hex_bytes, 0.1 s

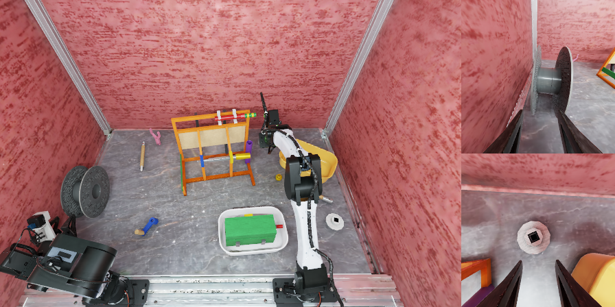R 181 817 736, 3 83 55, 100 -6 4, 48. L -557 748 323, -12 19 97, 99 -4 13, 50. Camera 883, 0 77 63, 100 0 0

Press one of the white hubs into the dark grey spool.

7FF7FB8177FA7FA7FE79E8107F38137F7805818748
